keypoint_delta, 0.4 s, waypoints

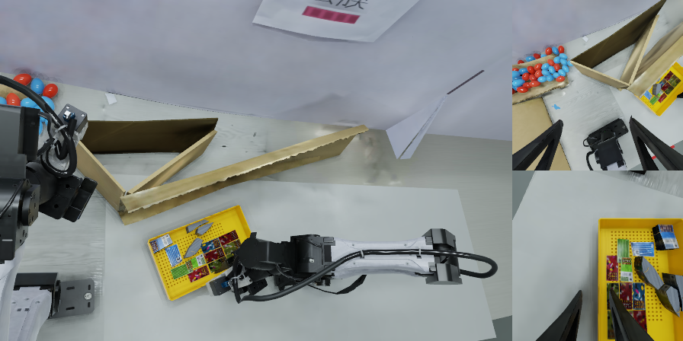R 263 851 36, -46 86 -22, -43 0 90, 35. L -83 630 178, 17 90 41, 93 0 -37, 88. Camera 917, 36 88 32, 93 -38 0

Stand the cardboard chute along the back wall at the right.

R482436508494522608503473611 L500500500504500498496501502
